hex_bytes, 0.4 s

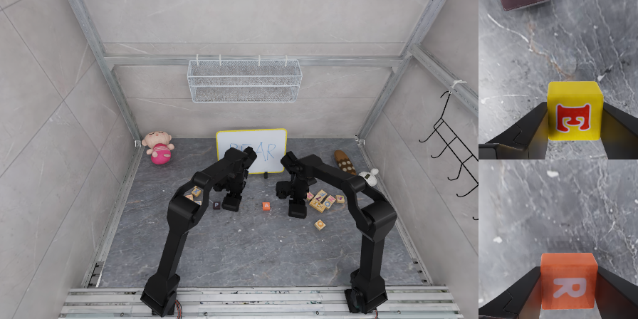R 229 819 458, 2 100 -3, 19 3 98, 25. L -7 819 483, -2 100 -4, 23 4 97, 25. Camera 864, 1 76 64, 100 -1 0

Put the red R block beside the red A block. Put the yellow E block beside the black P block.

86082584D8067FC6C4FFF7717E78427F680D69BFFF
